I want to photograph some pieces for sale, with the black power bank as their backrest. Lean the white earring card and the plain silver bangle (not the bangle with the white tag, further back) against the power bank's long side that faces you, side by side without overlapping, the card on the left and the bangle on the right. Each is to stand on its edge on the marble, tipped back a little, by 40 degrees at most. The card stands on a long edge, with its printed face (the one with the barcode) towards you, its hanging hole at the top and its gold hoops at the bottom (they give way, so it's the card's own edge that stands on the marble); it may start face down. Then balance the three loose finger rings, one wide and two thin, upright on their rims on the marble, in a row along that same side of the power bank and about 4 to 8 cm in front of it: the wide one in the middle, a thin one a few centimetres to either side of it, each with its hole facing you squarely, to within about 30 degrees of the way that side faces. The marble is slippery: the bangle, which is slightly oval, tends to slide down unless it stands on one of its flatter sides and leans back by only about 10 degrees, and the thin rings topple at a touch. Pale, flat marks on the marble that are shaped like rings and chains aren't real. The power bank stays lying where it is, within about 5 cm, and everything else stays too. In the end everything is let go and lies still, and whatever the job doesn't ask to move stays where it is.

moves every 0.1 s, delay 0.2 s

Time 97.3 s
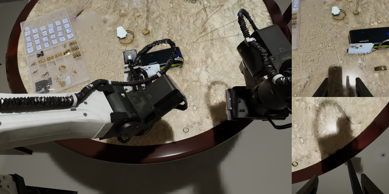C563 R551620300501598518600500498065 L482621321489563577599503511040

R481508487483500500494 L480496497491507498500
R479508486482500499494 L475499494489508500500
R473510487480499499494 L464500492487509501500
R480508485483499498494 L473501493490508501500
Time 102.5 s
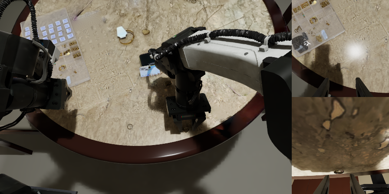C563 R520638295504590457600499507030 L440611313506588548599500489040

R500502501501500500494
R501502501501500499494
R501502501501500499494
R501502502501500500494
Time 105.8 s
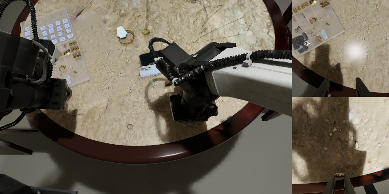C563 R522633303501600509599498513014 L440611313506588548599500489040

R493471544536497507500
R492468546537496508500
R491466548538496508500
R491464548539497509500
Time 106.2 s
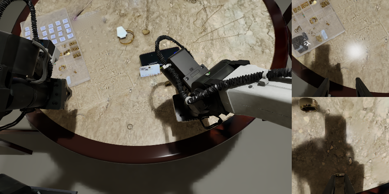C563 R523634310498595532599497515014 L440611313506588548599500489040

R491462550539497509500
R491459551540498510500
R490456552540498511500
R491453552541498512500
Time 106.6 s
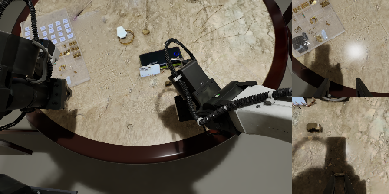C563 R523635316492584554598496520014 L440611313506588548599500489040

R493452553540499512500
R494454547535500510500
R494459540530500509500
R494469532525501508500
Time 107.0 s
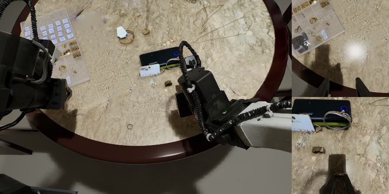C563 R522632326484566574597498523014 L440611313506588548599500489040

R495478526521502508500
R497487521516502506500
R499488518513502505500
R499485516512503505500
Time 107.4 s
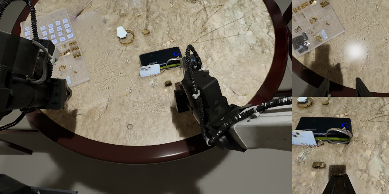C563 R520633329481557580597498524014 L440611313506588548599500489040

R500479516512503505500
R501480515511503505500
R501482514510503504500
R501485513509503503500
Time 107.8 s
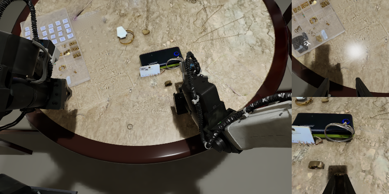C563 R520637330480554582597499525014 L440611313506588548599500489040

R502485512508503503500
R502485511508503503500
R502486511507502502500
R503487511507502502500
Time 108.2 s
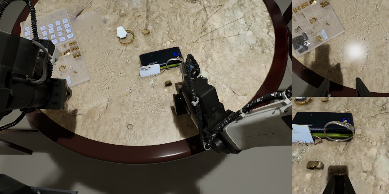C563 R520638330480554582597499524014 L440611313506588548599500489040

R503487510506502502500
R503486510506502502500
R503487509505502502500
R503487509505502502500
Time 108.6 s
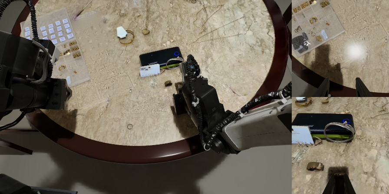C563 R520638331480553582597499524014 L440611313506588548599500489040

R503487509505502502500
R502487508505502502500
R500487507505502502500
R499489505504501501500
